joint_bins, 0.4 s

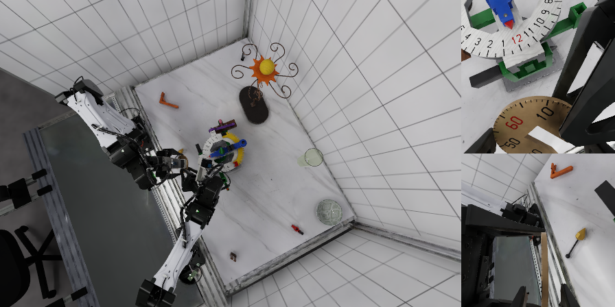R joints 38 76 49 -21 -56 16, 163 -3 186, -22 88 -41, 59 -22 -78, 30. L joints -79 75 63 -54 -33 -44, 148 34 179, 59 -22 -77, -45 -89 -9, 77. Camera 297 -149 976, 8 16 -98, 89 -45 0

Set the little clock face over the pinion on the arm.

129 128 128 129 129 129 69 128 128 128 128 128 128 92
